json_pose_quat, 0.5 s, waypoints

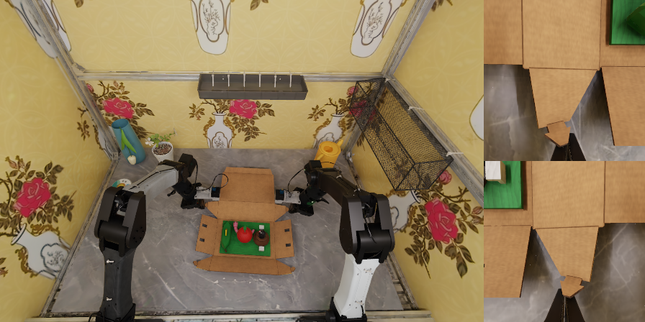R 381 -232 40, 2 37 -93, 100 -8 -1, 0. L 405 125 36, -4 -37 -93, -100 7 1, 0. Camera -68 -16 845, 66 -2 -75, -2 -100 1
{"right": {"position": [0.381, -0.232, 0.040], "rotation": [0.132, -0.722, -0.666, -0.138], "gripper": 0.000}, "left": {"position": [0.405, 0.125, 0.036], "rotation": [0.142, 0.669, -0.719, 0.124], "gripper": 0.000}}

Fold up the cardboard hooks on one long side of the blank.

{"right": {"position": [0.382, -0.212, 0.047], "rotation": [0.126, -0.718, -0.670, -0.143]}, "left": {"position": [0.406, 0.105, 0.045], "rotation": [0.138, 0.668, -0.720, 0.130]}}
